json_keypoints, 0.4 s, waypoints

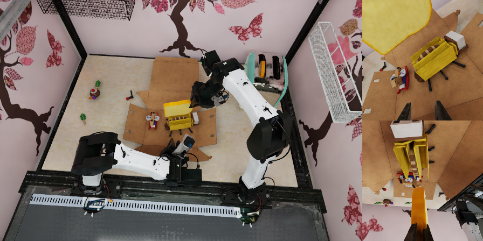R 297 -63 207, -4 51 -86, -97 -24 -10, 7. L 170 -3 120, 94 3 -33, -16 -83 -53, 27. Camera -184 -35 915, 50 1 -87, 6 -100 2
{"right": {"points": [301.9, -124.1, 310.3, 310.2, -59.8, 208.4, 283.8, -66.3, 205.8]}, "left": {"points": [57.4, -6.5, 159.8, 166.6, -22.2, 107.2, 174.1, 16.9, 132.1]}}

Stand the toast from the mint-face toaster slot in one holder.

{"right": {"points": [304.8, -119.9, 290.3, 305.0, -56.3, 188.0, 284.5, -61.4, 187.0]}, "left": {"points": [57.4, -6.5, 159.9, 166.7, -21.9, 107.4, 174.1, 16.7, 132.0]}}
